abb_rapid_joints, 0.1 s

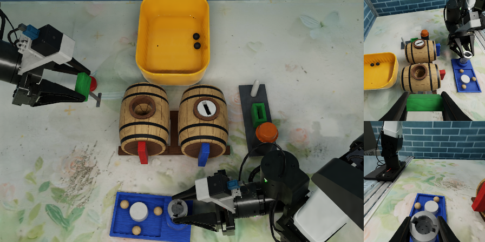R joints 38 114 21 79 -57 -13, 179 10 77, -9 99 -13, 100 10 1, 35. L joints 1 107 94 -81 58 99, 343 170 221, -1 -85 -53, -99 7 -8, 44. Camera 11 4 730, 46 0 -89, 0 -100 0
T_ROB_R: MoveAbsJ [37.8,114.0,20.8,79.3,-57.2,-12.9], vmax, fine, tool0;
T_ROB_R: g_MoveTo 34.9;
T_ROB_L: MoveAbsJ [1.5,107.2,94.4,-80.5,57.9,99.4], vmax, fine, tool0;
T_ROB_L: g_MoveTo 43.7;

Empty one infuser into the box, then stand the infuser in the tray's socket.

T_ROB_R: MoveAbsJ [37.8,114.0,20.8,79.5,-57.2,-12.9], vmax, fine, tool0;
T_ROB_R: g_MoveTo 0.0;
T_ROB_L: g_MoveTo 0.0;
